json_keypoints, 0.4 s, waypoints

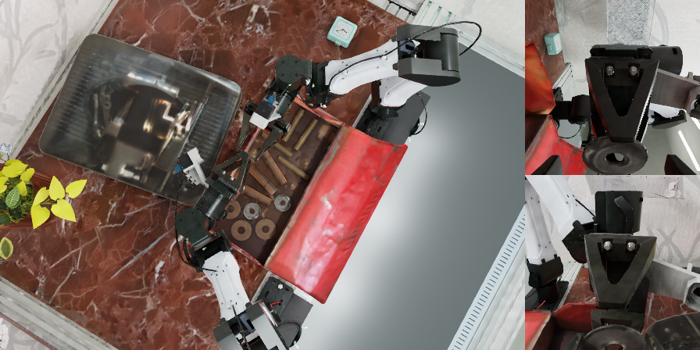R 216 -9 232, 0 100 -1, 100 0 -1, 42. L 216 13 226, -8 -100 0, 3 -1 100, 70. Camera 102 123 1292, 6 -10 -99, -86 -51 0
{"right": {"points": [216.8, -128.6, 233.2, 185.3, -8.7, 232.4, 247.5, -8.5, 231.9]}, "left": {"points": [225.7, 132.1, 227.0, 217.0, 12.2, 271.6, 214.7, 12.8, 181.4]}}

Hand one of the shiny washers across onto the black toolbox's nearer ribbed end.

{"right": {"points": [240.6, -169.0, 235.5, 217.7, -49.3, 222.0, 268.3, -50.3, 221.9]}, "left": {"points": [212.6, 160.0, 228.0, 203.4, 35.7, 258.6, 202.1, 46.9, 168.3]}}
